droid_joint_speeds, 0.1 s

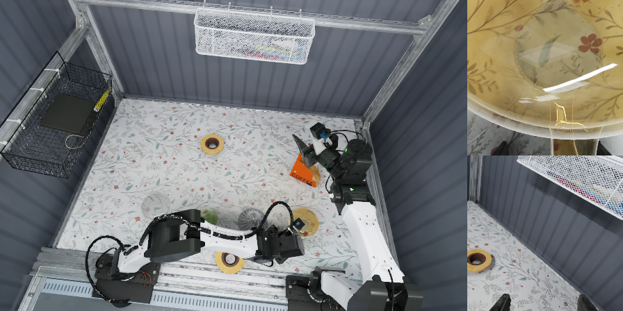R joints 3 67 52 7 -33 -24, 376 -198 331, 81 58 -11, 58 -75 31, 51. L joints -81 127 86 -20 -21 -29, 144 -192 17, 43 -39 -82, -71 -70 -4, 61. Camera -124 -23 956, 54 3 -84, 10 -100 3

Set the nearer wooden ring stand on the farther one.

[0.00, 0.00, 0.00, 0.00, 0.00, 0.00, 0.45, -0.06, -0.22, -0.06, -0.26, -0.02, -0.06, 0.35]
